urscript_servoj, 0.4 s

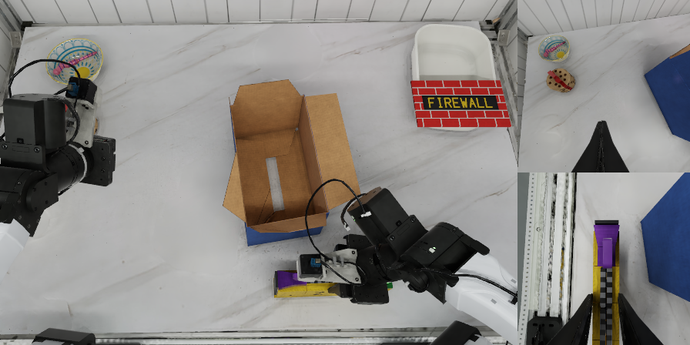R joints 38 63 40 -49 -22 -50, 133 -121 86, -2 46 -89, 100 3 0, 36. L joints -7 68 61 -43 2 2, 324 257 199, 62 -12 -77, -18 -98 1, 0. Camera -7 6 846, 40 0 -91, -1 -100 0
servoj([0.6708, 1.1064, 0.6970, -0.8639, -0.3796, -0.8690]) # right
rq_move(158) # right
servoj([-0.1181, 1.1865, 1.0640, -0.7523, 0.0431, 0.0349]) # left
rq_move(255) # left

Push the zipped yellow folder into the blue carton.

servoj([0.6708, 1.1066, 0.6967, -0.8622, -0.3789, -0.8690]) # right
rq_move(255) # right
